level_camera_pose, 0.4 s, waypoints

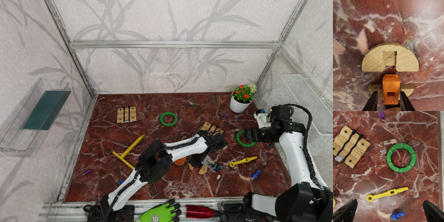R 426 705 417, 0 91 42, 100 -1 1, 93. L 156 860 350, -6 100 4, -49 0 -87, 30. Camera 885, 0 78 63, 100 -1 0
R607676354500591542600499501093 L539715337494600504451500413030

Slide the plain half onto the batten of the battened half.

L538715337493600504451500413030
